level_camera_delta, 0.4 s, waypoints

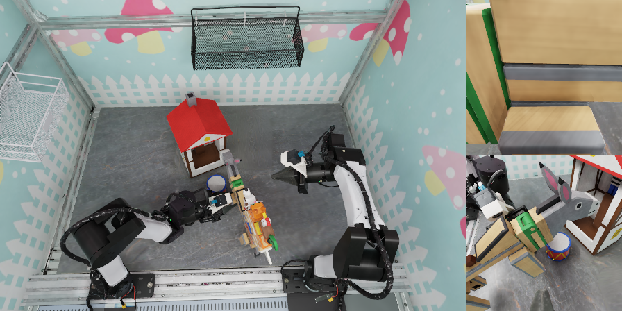R 141 749 372, -91 40 9, 11 1 99, 0. L 19 867 346, 92 16 37, 32 27 -91, 30. Camera 986, 1 86 51, 100 -2 0

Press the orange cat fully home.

R500500500500500500500 L470503494511492508470
